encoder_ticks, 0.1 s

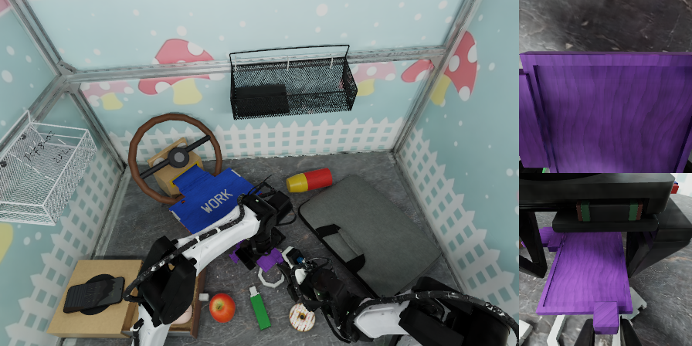R joints 48 87 13 53 7 3, 254 -54 78, 71 61 -35, 65 -76 0, 16. L joints -46 123 103 -69 0 -85, 293 8 71, 1 -1 -100, 65 -76 1, 91. Camera -50 1 861, 64 0 -77, -4 -100 -3
2597,3034,2191,2655,2129,2082,16,1520,3451,3223,1258,2048,1076,91

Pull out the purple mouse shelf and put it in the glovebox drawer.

2597,3034,2191,2655,2129,2082,0,1526,3434,3222,1267,2057,1076,92
